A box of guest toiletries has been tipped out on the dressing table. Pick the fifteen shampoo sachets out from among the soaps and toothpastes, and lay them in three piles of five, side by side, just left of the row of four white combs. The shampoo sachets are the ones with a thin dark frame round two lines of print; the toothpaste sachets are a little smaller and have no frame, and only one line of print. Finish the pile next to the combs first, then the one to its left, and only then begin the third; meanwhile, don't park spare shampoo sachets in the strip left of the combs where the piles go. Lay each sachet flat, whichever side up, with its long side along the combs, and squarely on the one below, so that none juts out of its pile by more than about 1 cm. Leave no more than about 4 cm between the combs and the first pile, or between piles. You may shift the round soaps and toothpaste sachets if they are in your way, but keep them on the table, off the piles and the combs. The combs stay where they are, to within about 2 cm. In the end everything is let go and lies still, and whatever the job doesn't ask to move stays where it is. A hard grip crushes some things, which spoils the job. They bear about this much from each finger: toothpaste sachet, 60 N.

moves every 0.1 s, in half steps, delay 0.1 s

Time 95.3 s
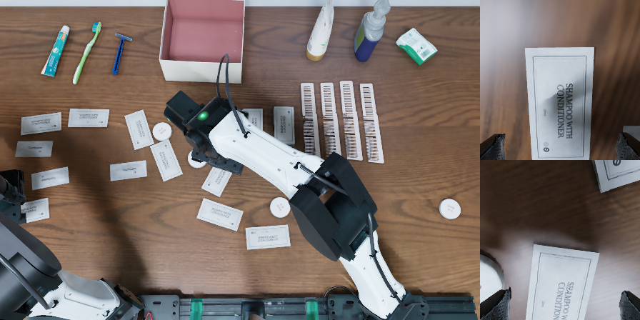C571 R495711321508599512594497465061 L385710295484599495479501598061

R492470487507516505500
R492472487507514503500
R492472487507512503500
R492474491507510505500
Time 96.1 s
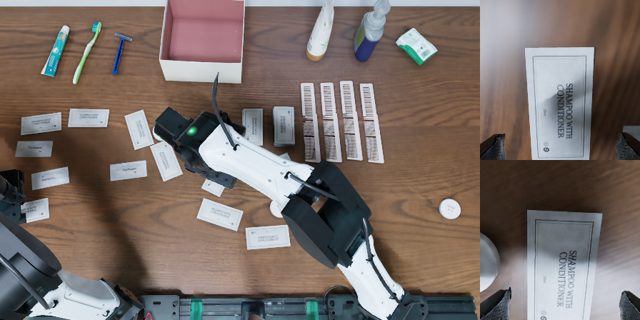C571 R493713316510599512590496456061 L385710295484599495479501598061

R498474502505506505500
R499472504505504503500
R499472504505502503500
R497472505505502505500
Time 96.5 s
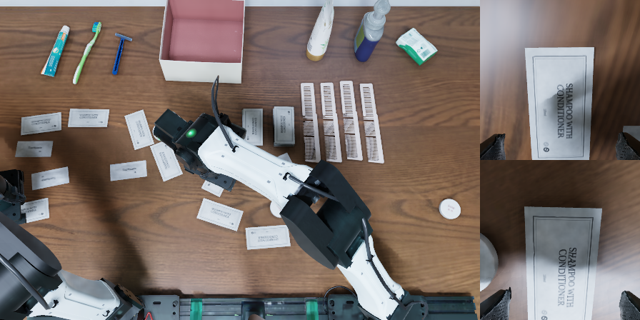C571 R493713316510599512589496455061 L385710295484599495479501598061

R495474507507502505500
R499476504505500503500
R500484502
R498494502
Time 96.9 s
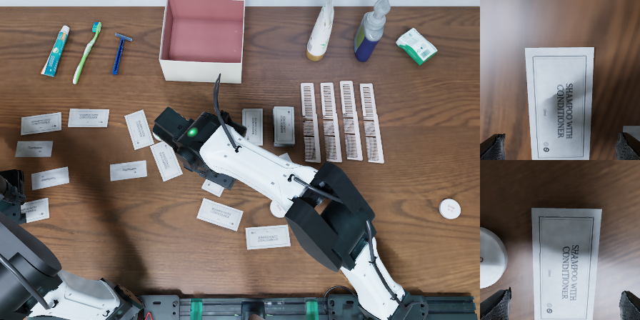C571 R492710316508599514589499454061 L385710295484599495479501598061

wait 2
R498514500
R500528498
R503538495
R509540490
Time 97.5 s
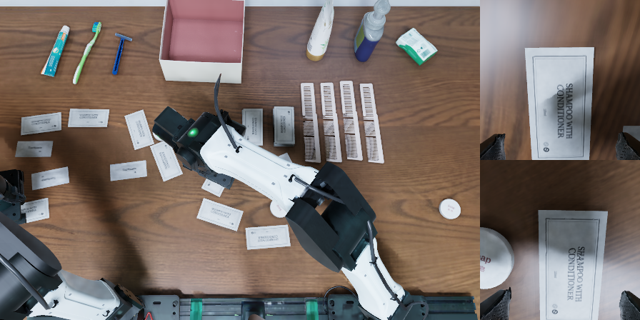C571 R492711317507599515589501454061 L385710295484599495479501598061

R509530492
R507524493
R507522493
R505520493
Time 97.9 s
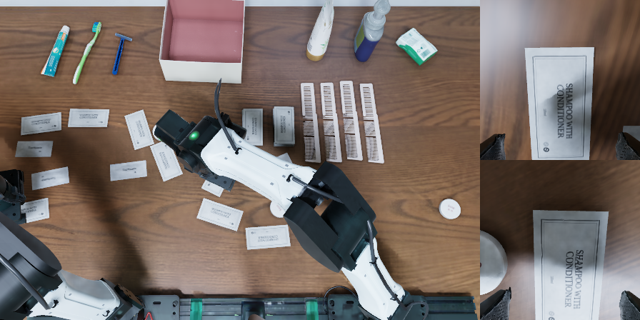C571 R492713317507599515589501454061 L385710295484599495479501598061

R507528495
R505532495
R507536495
R507536495
R509538492495500495500
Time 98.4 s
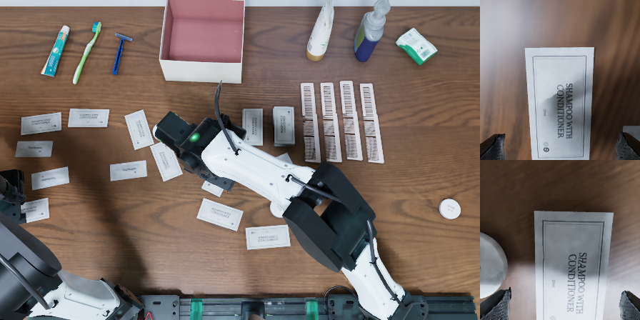C571 R492714317506599516589502454061 L385710295484599495479501598061

R507540493495500495500
R507538493495500495500
R509536492495500495500
R511534492495500493500
